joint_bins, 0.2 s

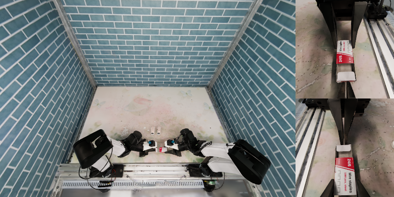R joints 37 72 9 15 -42 -35, 119 -71 35, -1 84 -55, 100 0 -2, 31. L joints -50 87 13 37 34 23, 118 15 33, -1 -86 -52, -100 1 0, 3. Camera -133 65 884, 63 -1 -77, -1 -100 1

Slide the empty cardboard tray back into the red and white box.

128 134 127 135 128 128 81 128 133 127 133 128 128 8
